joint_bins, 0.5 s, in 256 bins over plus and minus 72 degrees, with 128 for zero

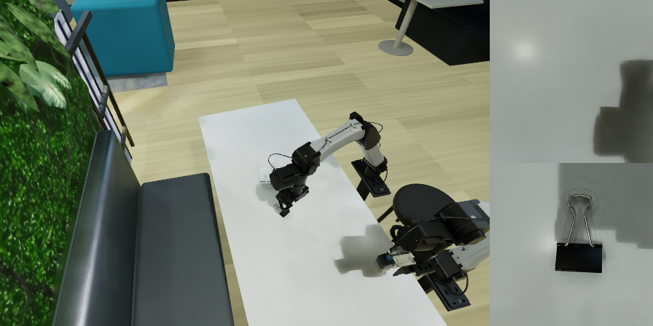R joints 14 126 111 -69 0 74, 440 -119 85, 11 3 -99, -86 -50 -11, 70. L joints -2 74 76 -74 -2 -6, 262 226 204, 30 2 -95, 7 -100 0, 26. Camera 727 422 979, -14 -66 -74, -98 22 -1

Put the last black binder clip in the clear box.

126 142 135 127 128 126 194 128 128 128 128 128 128 71
